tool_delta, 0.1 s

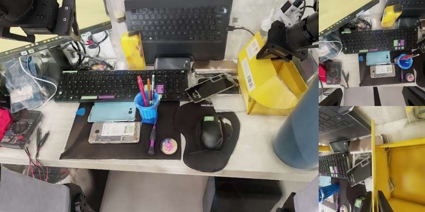R 255 377 479, -38 81 44, 89 46 -7, 10. L -219 228 379, 5 88 47, 100 -2 -8, 92. Camera 530, -4 77 64, 100 5 0

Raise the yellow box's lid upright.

R498500500500500500490 L500500500500500500501
